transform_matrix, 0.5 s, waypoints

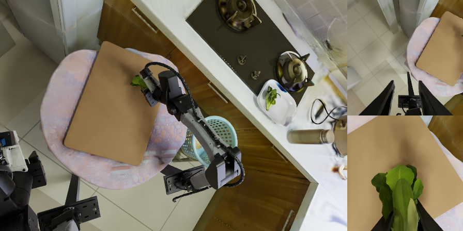R 438 -116 75, 40 25 -88, 51 -86 -2, 30. L 275 297 313, 45 -1 -89, 0 -100 1, 46. Camera 324 150 969, -2 -38 -92, -17 -91 38
right matrix: 0.766 0.507 0.395 0.438 0.440 -0.861 0.253 -0.116 0.469 -0.020 -0.883 0.075; gripper: 0.030
left matrix: 0.891 0.004 0.455 0.275 0.007 -1.000 -0.006 0.297 0.454 0.008 -0.891 0.313; gripper: 0.046

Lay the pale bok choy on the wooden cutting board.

right matrix: 0.748 0.524 0.408 0.446 0.449 -0.852 0.271 -0.094 0.490 -0.019 -0.872 0.050; gripper: 0.025
left matrix: 0.891 0.004 0.454 0.275 0.007 -1.000 -0.005 0.298 0.454 0.008 -0.891 0.312
